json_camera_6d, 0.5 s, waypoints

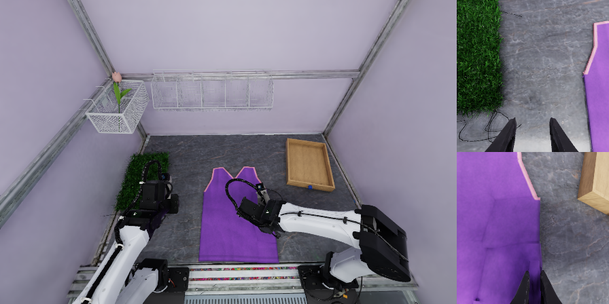R 166 236 737, 25 4 97, 94 -27 -23, 12. L -235 194 721, -1 1 100, 100 -2 1, 35. Camera 790, 0 -64 -77
{"right": {"position": [0.166, 0.236, 0.737], "rotation": [-0.247, -0.963, 0.105, 0.937, -0.265, -0.226], "gripper": 0.012}, "left": {"position": [-0.235, 0.194, 0.721], "rotation": [-0.016, -1.000, 0.014, 1.000, -0.016, 0.012], "gripper": 0.035}}

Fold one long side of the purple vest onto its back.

{"right": {"position": [0.105, 0.198, 0.701], "rotation": [-0.424, -0.898, 0.122, 0.765, -0.427, -0.483], "gripper": 0.000}, "left": {"position": [-0.235, 0.194, 0.721], "rotation": [-0.016, -1.000, 0.013, 1.000, -0.016, 0.012], "gripper": 0.036}}
